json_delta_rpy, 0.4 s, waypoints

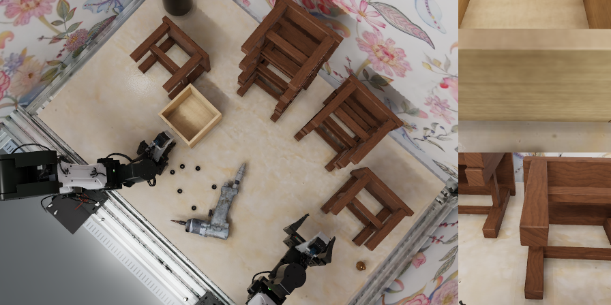R 383 -313 95, 96 -3 -28, -2 -100 2, 93. L 283 176 13, 83 -3 -56, -3 -100 0, 14. Camera 277 -71 1146, 10 8 -99, 67 -74 0

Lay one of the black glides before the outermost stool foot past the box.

{"left": {"position": {"x": -1.1, "y": -1.2, "z": 12.7}, "rotation": {"roll": -0.4, "pitch": 0.1, "yaw": -0.1}, "grip": 0.09}}
